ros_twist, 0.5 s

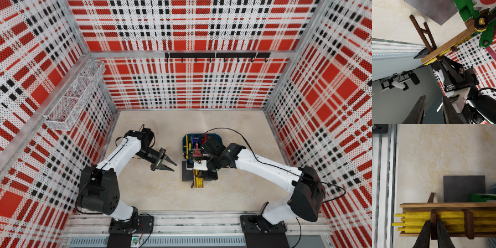R 182 -16 145, -6 49 -87, 100 3 -5, 8. L 200 111 196, -26 -82 -51, 76 -51 42, 21. Camera -125 52 895, 64 0 -77, -1 -100 0

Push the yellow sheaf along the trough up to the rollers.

right_twist: {linear: {x: 0.006, y: -0.001, z: 0.000}, angular: {x: 0.00, y: 0.02, z: 0.02}}
right_gripper: {position: 0.002}
left_twist: {linear: {x: 0.000, y: 0.000, z: 0.000}, angular: {x: 0.00, y: 0.00, z: 0.00}}
left_gripper: {position: 0.021}
